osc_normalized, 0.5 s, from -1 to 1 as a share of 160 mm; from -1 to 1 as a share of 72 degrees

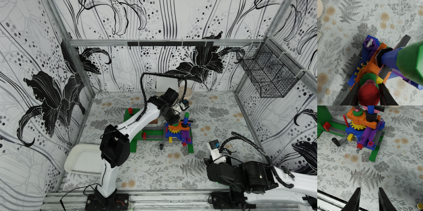R 129 -168 201, 68 23 -70, 31 -95 -1, 30. L 366 -40 174, 23 -45 -87, -88 -47 1, 27. Camera -125 60 884, 64 -1 -77, -1 -100 0

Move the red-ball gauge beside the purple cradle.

[0.000, 0.000, 0.000, 0.000, 0.000, 0.000, 0.39, 0.006, -0.006, 0.113, 0.000, 0.000, 0.000, 0.74]
